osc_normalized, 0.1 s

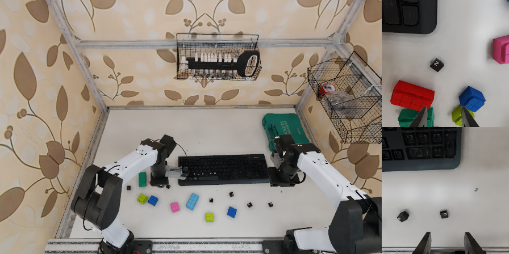R 222 -284 106, 0 0 -100, -1 -100 0, 36. L 246 187 75, -4 2 -100, -99 -10 4, 36. Camera -123 52 905, 63 1 -78, 0 -100 -1

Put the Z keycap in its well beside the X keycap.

[0.000, 0.000, 0.000, 0.000, 0.000, 0.000, 0.23, 0.006, -0.014, -0.024, 0.000, 0.001, -0.110, 0.24]
